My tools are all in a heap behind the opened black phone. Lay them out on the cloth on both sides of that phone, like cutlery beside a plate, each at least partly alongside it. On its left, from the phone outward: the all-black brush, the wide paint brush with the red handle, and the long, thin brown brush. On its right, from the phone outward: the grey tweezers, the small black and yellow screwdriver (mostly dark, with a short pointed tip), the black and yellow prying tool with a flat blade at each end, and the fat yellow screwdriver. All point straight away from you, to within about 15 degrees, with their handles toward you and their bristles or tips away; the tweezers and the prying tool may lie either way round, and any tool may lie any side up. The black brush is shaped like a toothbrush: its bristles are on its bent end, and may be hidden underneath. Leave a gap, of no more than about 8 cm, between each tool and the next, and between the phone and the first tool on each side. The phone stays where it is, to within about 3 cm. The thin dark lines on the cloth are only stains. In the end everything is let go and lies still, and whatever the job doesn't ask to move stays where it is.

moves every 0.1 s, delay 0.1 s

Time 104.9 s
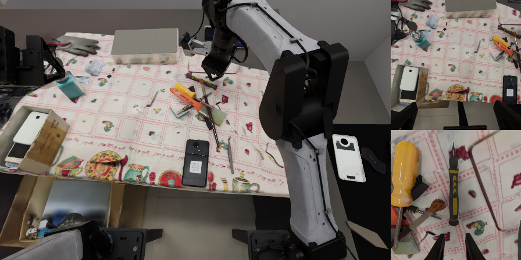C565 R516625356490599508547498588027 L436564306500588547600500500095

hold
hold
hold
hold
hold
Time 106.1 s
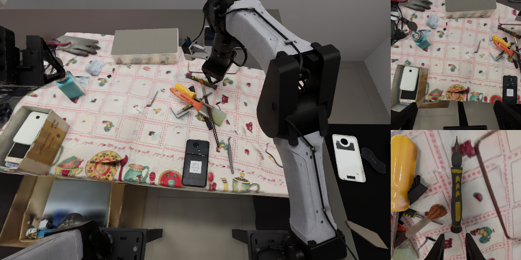C565 R516631355489599503547502588027 L436564306500588547600500500095

R498516503
R498515503
R498508504
R498507504
R498510502500501499500
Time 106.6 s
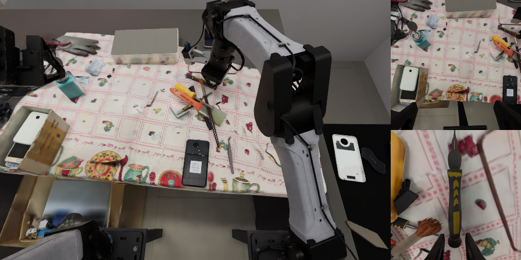C565 R516635356489599503547503588027 L436564306500588547600500500095

R498513501
R498513501
R498509502
R498505501
R498503501
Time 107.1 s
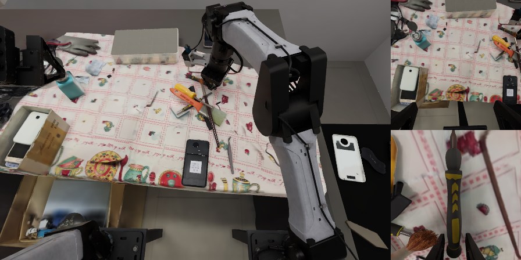C565 R516638356490599502547503588027 L436564306500588547600500500095

R498503501
R498503501
R499503500
R500503500
R501503500
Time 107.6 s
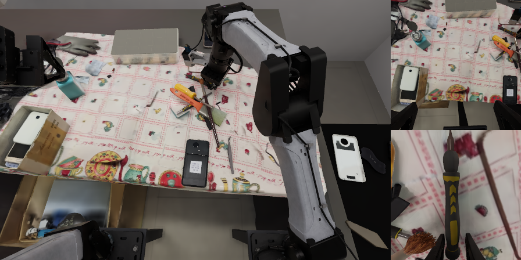C565 R516639356489599502548503588027 L436564306500588547600500500095

hold
hold
hold
hold
hold
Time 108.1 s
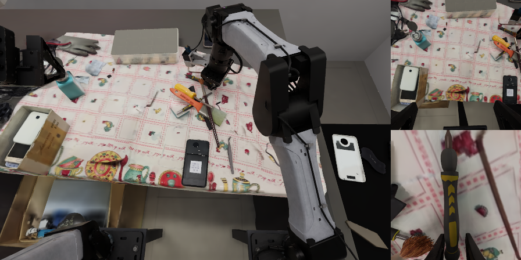C565 R516639357490599503549503587027 L436564306500588547600500500095

hold
R499500500499499500473
R499500499499499500473
R500499500500499500485
R500499499500500500486
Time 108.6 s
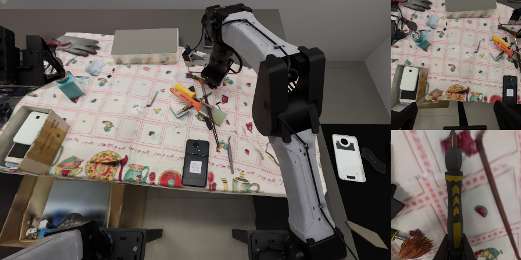C565 R516639357490600502549503587015 L436564306500588547600500500095

R500499499500500500486
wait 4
R500492499
R500486500502500501490
R499479500
R500472500503500501490
R500472500503500501490
R499473501504500502490
R498473504505500502490
R498472504505500502490
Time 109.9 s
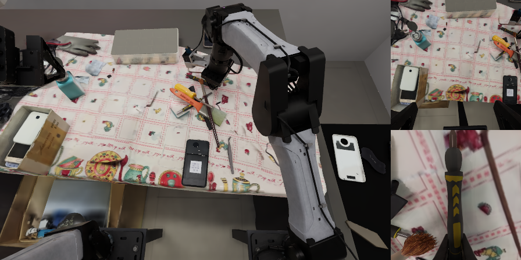C565 R517639356491600500549504587015 L436564306500588547600500500095

R498473504505500502490
R498473504505500502490
R498474505505500502490
R498481505504500502490
R499491503
R499500501
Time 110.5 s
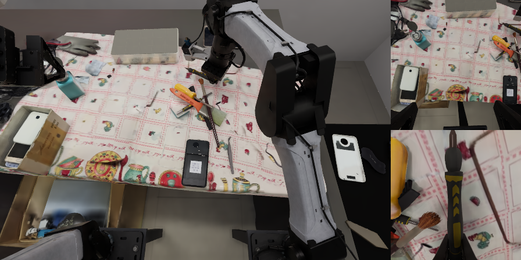C565 R516631357489599506549500587015 L436564306500588547600500500095

R500504499
R500504499
R499504500
R499504500
R500504500
R500504500
R500504500
R499504500
R500504500
R500504500
R500504500
R500504500
R500504500
R500504500
R500504500
R500493500501500500490
R500483500503500501490
R503476492501504500490
R506470483500507500490
R510471469499513500490
R514473459501518500490
